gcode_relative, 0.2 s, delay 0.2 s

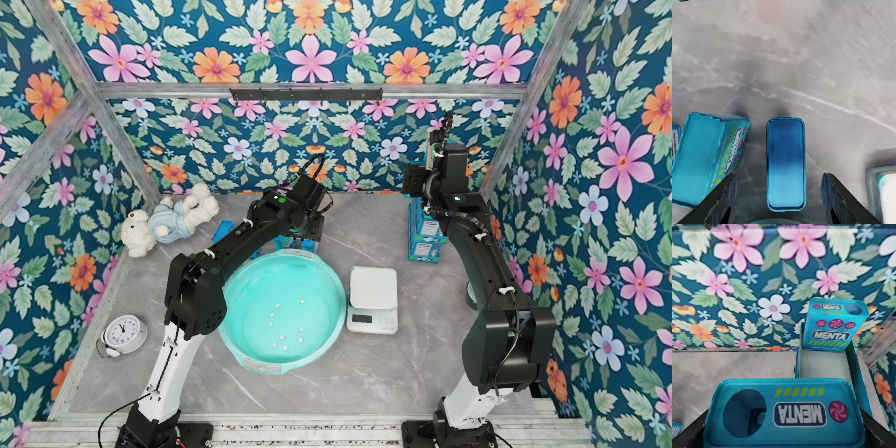R 514 -281 324, 89 0 -46, 0 -100 0, 80. L 493 14 130, 48 -10 -87, -20 -98 1, 59. Camera -112 -61 905, 63 -1 -78, -1 -100 0

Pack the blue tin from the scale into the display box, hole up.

T1 G91 G1 X1.1 Y-13.3 Z-1.6 A0.0 B-0.1 C-1.2 S69.4
T2 G91 G1 X-0.2 Y-0.1 Z0.4 A0.0 B0.0 C0.0 S59.6
